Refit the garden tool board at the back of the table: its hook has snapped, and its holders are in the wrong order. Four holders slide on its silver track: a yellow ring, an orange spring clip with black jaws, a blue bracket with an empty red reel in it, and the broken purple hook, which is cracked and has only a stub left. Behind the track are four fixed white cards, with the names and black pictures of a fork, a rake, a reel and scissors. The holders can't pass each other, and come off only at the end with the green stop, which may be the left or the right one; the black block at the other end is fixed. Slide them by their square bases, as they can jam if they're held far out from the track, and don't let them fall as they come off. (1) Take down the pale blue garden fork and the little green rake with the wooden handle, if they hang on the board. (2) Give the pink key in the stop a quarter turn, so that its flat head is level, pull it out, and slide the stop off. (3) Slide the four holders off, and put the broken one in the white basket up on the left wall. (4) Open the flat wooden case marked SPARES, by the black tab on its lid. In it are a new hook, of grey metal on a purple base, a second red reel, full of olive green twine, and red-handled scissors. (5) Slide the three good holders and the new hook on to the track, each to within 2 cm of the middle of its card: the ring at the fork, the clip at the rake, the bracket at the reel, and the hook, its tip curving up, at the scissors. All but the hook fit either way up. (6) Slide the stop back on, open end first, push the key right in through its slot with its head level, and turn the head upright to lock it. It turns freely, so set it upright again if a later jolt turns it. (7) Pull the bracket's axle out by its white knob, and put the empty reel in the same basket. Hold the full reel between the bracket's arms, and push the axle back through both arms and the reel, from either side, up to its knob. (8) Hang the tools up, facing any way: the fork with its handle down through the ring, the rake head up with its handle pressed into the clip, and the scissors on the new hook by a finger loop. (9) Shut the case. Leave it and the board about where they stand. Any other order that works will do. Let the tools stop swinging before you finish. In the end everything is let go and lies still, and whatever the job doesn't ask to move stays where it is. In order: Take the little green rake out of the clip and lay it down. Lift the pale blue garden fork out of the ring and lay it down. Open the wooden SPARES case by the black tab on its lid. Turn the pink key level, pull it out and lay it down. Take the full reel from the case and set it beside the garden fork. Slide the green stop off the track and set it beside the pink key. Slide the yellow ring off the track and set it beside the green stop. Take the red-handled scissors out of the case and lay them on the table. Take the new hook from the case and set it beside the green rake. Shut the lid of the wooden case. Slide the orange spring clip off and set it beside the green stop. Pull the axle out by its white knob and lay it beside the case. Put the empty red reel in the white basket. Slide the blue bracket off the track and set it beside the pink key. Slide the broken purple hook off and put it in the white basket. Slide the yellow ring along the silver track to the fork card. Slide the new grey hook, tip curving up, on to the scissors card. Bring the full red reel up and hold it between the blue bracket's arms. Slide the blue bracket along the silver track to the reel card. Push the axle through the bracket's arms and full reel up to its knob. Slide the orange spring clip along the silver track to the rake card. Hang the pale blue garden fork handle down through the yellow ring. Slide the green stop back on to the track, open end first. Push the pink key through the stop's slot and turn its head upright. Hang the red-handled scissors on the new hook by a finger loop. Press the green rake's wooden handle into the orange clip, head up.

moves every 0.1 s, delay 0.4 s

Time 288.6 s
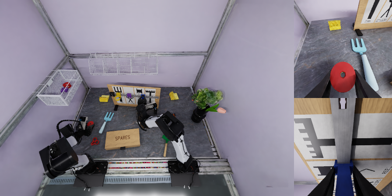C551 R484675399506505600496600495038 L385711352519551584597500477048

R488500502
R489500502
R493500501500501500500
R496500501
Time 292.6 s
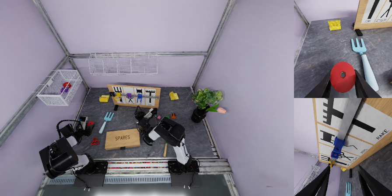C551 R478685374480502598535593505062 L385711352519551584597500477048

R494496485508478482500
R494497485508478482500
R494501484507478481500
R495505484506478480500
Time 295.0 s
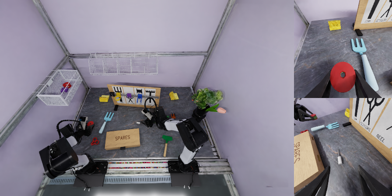C551 R492710356424553538549508587062 L385711352519551584597500477048

R498514491497495495500
R494510494497497498500
R491507496
R490505498
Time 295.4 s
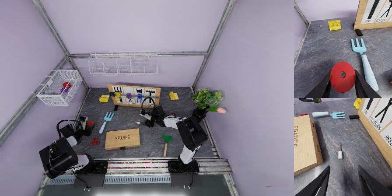C551 R494713355428563529536497593062 L385711352519551584597500477048

R491503500
R492499501
R494497502
R495496501
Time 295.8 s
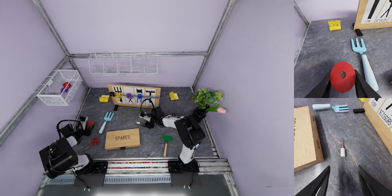C551 R494717354429566526532498595062 L385711352519551584597500477048

R495497500
R495497499
R496497499
R496498499
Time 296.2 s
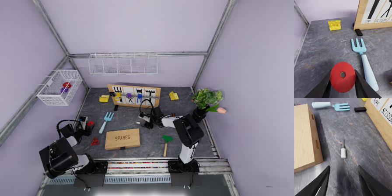C551 R493718354430566526532497595062 L385711352519551584597500477048

R498499499
R498499499
R499499498
R499499499
hold
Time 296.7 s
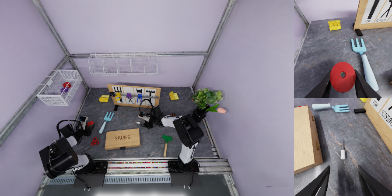C551 R492718354429566526532498595062 L385711352519551584597500477048

hold
hold
hold
R493506501
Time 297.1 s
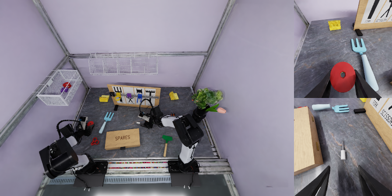C551 R492718354429566525533499595062 L385711352519551584597500477048

R488510503
R485512504
R490507505
R493504507502502500500
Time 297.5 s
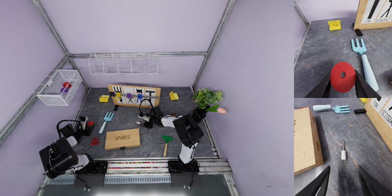C551 R491718354428565525532499595062 L385711352519551584597500477048

R494503509503503499500
R493505508503502499500
R494506507502502499500
R494506507502502499500
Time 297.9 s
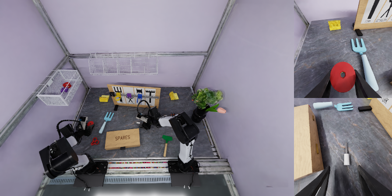C551 R487721353428566522530501595062 L385711352519551584597500477048

R495506507502503499500
R495505507502502499500
R497503506502502499500
R499501506502502499500
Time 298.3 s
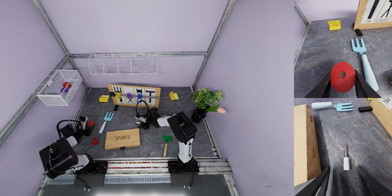C551 R485723354428565522530501595062 L385711352519551584597500477048

R501500505502502499494
R501501504502502499494
R501501504502502499488
R501501504502502499488
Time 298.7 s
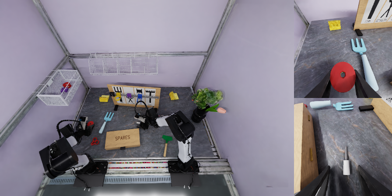C551 R483724355428565522530501595062 L385711352519551584597500477048

R502501503502502499488
R502502502501501499488
R501502500500501499488
R501502499500500499488
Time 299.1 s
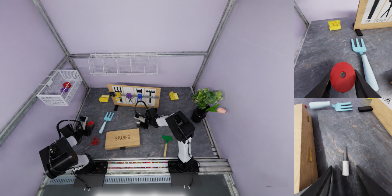C551 R483724355428565523531500595052 L385711352519551584597500477048

R501502499499500500488
R501501498499500500488
R501501498499500500488
R501501498499500500489
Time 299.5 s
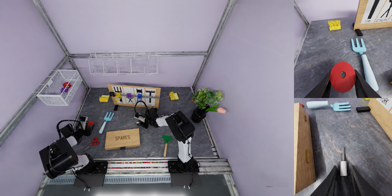C551 R483724357429565525532498595031 L385711352519551584597500477048

R501501498499500500492
R501501499499500500493
R501501499500500500495
R501501498500500500495
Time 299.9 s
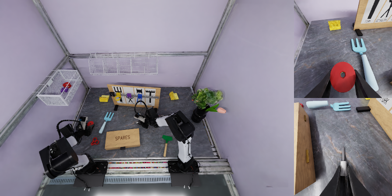C551 R483724357429565526532498595014 L385711352519551584597500477048

R501501498500500500504
hold
R501501499
R501501499
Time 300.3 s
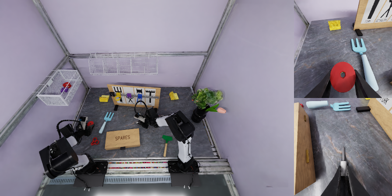C551 R483724357429565526532498595013 L385711352519551584597500477048

R501501499
R501501499
R501501499
hold
R501501499
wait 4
R501490499 L507498501500500497500
R501479498 L514496503499499493500
R505465501501499499500 L523492504497498488500
R508452507506499500500 L529490506496496485500
R507446513509499501500 L527492505494495484500
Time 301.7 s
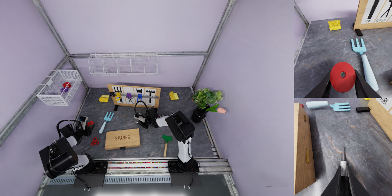C551 R483724357429565526532498595013 L385711352519551584597500477048

R513447520515498502500 L526496504492493482500
R520453523518497501500 L524497503491492481500
R525458524520496500500 L524497503491492482500
R526457524522495500500 L524496504492492482500
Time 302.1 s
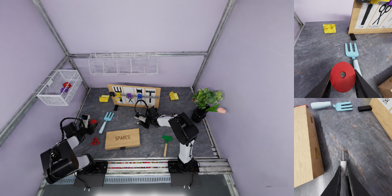C551 R486718354430568523532500595013 L394708354526548583596491475048

R525454523523494500500 L524495505492491482500
R523453522523493500500 L523495506492491482500
R523452522524493500500 L523491508493491482500
R523451523525493500500 L523489510494490482500
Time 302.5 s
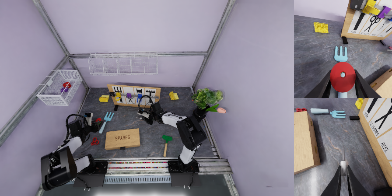C551 R493709360431566531532488594013 L405705355534548581594473477048

R521452522524493501500 L521488510495491484500
R519452522527492500500 L524485512496490483500
R517453522529492500500 L527482515496490481500
R511460517525493500500 L520483514498491484500
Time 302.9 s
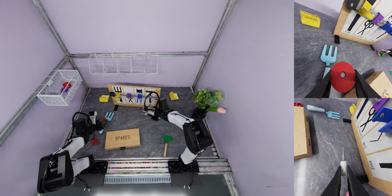C551 R504701366432562540528472592013 L417704355540549577588455483048

R506463516527493500500 L520481516498490483500
R503466515529493500500 L522480519497489481500
R501471513525494501500 L520482517498491485500
R503473513527494500500 L522478520498490483500
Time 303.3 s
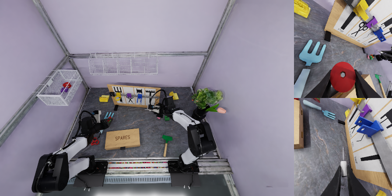C551 R512695372431555547524456587013 L429701355547547575578439489048

R502472515529494500500 L524474522499489481500
R501473513526495501500 L520476521500490484500
R502470514528495500500 L523475520500490482500
R502469515530495500500 L526473521499489480500
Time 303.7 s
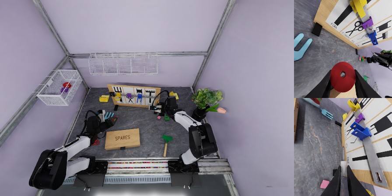C551 R514691375430548552518441579013 L439699356552544573568427496048

R502472513526496500500 L520475521500490484500
R494474514523496501500 L525473521500491482500
R486476515521496501500 L526472522499490480500
R487480514517497501500 L521476520500490483500
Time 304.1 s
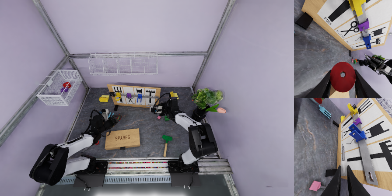C551 R515690378428540557514428568013 L449696358555540573555417504048

R484485512513498501500 L525475519500491481500
R483485512510500501500 L527473520499490479500
R486485512509500501500 L521475520500490482500
R492485512508501501500 L526473519500491480500
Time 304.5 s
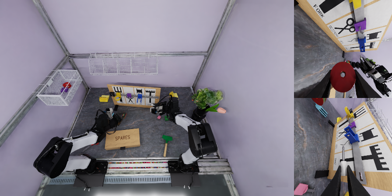C551 R514687382426531560512418556013 L460692360559535573541410510048

R498482512508502501500 L526472519499490479500
R498480512508502502500 L522476519499490482500
R498480511508502502500 L520477521500492485500
R498480511508501502500 L514480524501492487500
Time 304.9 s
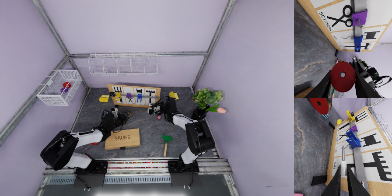C551 R510688382425529559510417554013 L470688362562529573526405516048

R498482510507501502500 L512484526501492490500
R498487507504501501500 L508486520502493492500
R499495503 L506487518503495494500
L505489517503495496500
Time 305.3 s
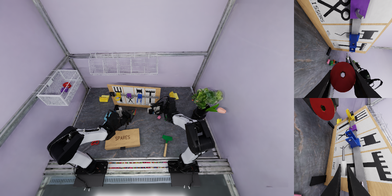C551 R510687383425528561511415552013 L479684365563523574512403521048

L504490518503496497500
L503490517503496497500
L503491516503496498500
R500502499 L505492516503496498500
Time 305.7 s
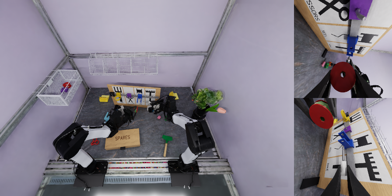C551 R510683386426524563512413547013 L482683369562521576505403522048

R500502499 L505492516503496498500
L503492514503496498500
L500493512502496498500
L499493510502496498500
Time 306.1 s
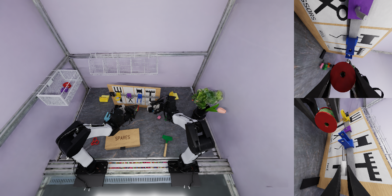C551 R510683386426524563512413548013 L484682372562520576504403522048

L499493510502496499500
L499493509502496499500
L499494509502496499500
L499496507502497499500
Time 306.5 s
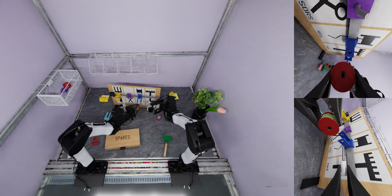C551 R510683386426524563512413548013 L485682373562520576504403522048

L499499504
L499498502
L500496501
L500496501
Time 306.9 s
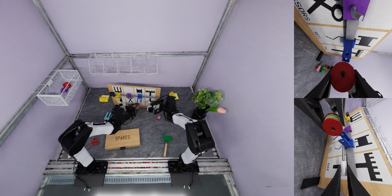C551 R510683386426524563512413548013 L485681375560518577503402521048

L500497500
hold
hold
hold
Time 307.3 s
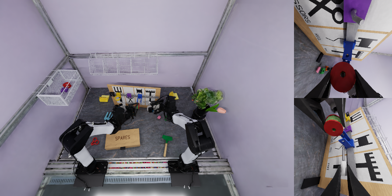C551 R510683386426524563512413548013 L485681376559518579503402521048

hold
L503500501
L506499503500502500500
L506499503
L505502504
L503505504
L503506505
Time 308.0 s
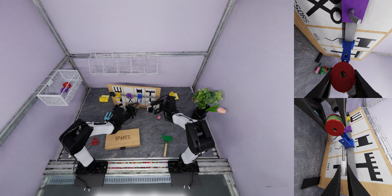C551 R510683386426524563512413548013 L485680376559517579502402520048

L503506506
L502505505
L500506502
L499506501
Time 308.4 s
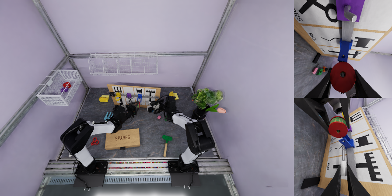C551 R510683386426524563512413548013 L486679377560516578501402519048

L499506501
L499506501
L499506500
L500506500
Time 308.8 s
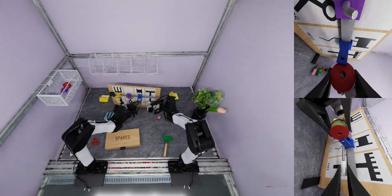C551 R510683386426524563512413548013 L487678378560515578501402518048

L500504500
L500503500
hold
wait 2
L501499504
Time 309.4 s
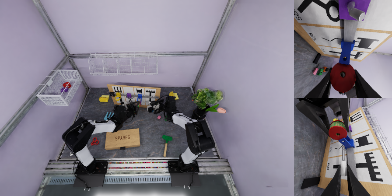C551 R510683386426524563512413548013 L487680378561517578502402520048

L501499509
L502499512
L501500511
L502501508
L502501507
L502500508
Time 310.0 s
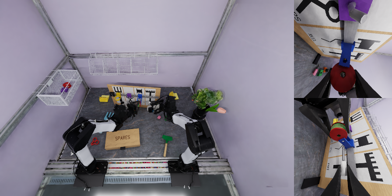C551 R510683386426524563512413548013 L487680380560517578502402520048

L501500508
L501500506
L501501502
hold
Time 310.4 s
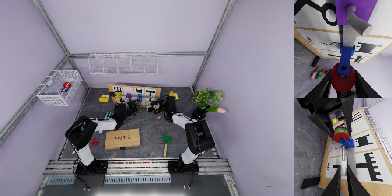C551 R510683386426524563512413548013 L488680384560517578502402520048

hold
hold
R497500500
R494500500
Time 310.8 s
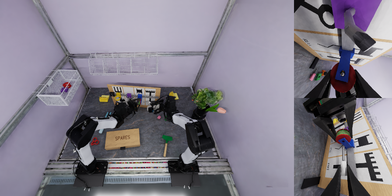C551 R510683386426524563512413548013 L488680385560517578502402520048

R492500501500499500500
R492499501
R496499503
R498497504
R499496504
R499496504
R499496504
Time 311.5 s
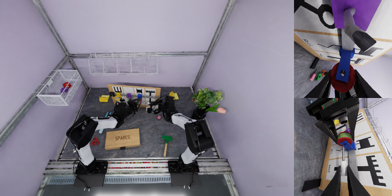C551 R507684385425525561511413549013 L488680385560517578502402520048

R499496504
R499495503
R499495502
R500497501
hold
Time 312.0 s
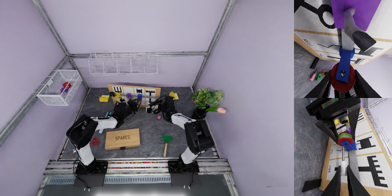C551 R507685385425526561511414549013 L488680385560517578502402520048

hold
hold
R497499500
R495499501
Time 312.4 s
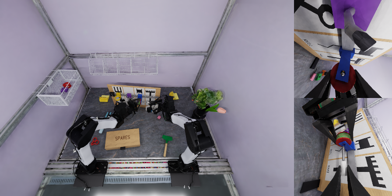C551 R507684386425525562511413549013 L488680385560517578502402520048

R493499501
R492500502
R492500502
R492500503
R495500502
R498501501
hold
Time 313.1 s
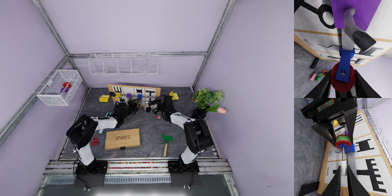C551 R505683386425525561511413549013 L488680385560517578502402520048

hold
R495501501
R491501501 L501500500
R487500501
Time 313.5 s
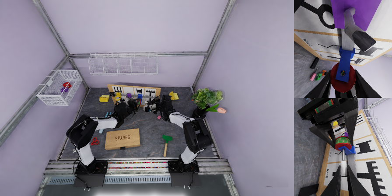C551 R503683386425525561511413549013 L488680385560517578502402520048

R487500502
R488500502
R489501502
R490500502 L501499500
R491500501
R493500501
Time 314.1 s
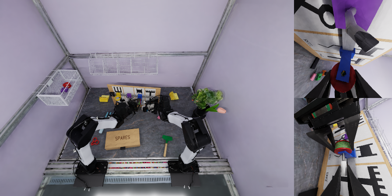C551 R499683387425525562511413548013 L488680385560517578502402520048

R493500501 L502499500
R491500501 L502499500
R493500501 L502499500
R495500501 L502499499
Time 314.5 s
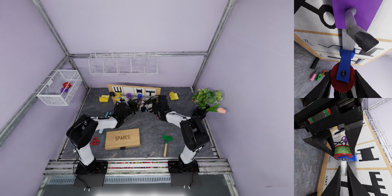C551 R496683387425525562511413548013 L488680385560517578502402520048

R496500501 L503499499
R497500501 L503499499
R497500501 L503499499
R497500500 L503498498
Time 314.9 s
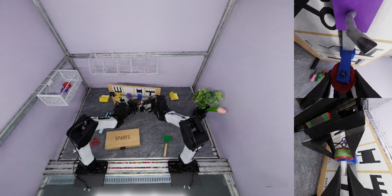C551 R495683387426525562511413549013 L488680386559518578502402520048

R497499500 L503499498
R497499500 L503499498
R497499500 L503498498
R497499500 L503499498
R497499500 L503499498
R497499500 L503499498
R497499500 L503499498
R497499500 L503499498
R499500499 L501499499
R501500499 L500500500500500500500
R500500499500500500528 L500500500500500500521
R501500499500500500528 L500500500500500500521
R502500499500501500517 L497501502500499500513
R505500500 L488503507499496501500
R506501501 L487504507499496501500
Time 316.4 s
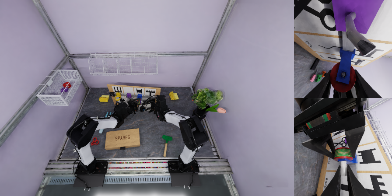C551 R494684387426525562511413549018 L488680386559518579502402520051

R506501500 L489504506499496501500
R512499495 L485502496499497501500
R517497490 L483501488
R519495485 L480500482
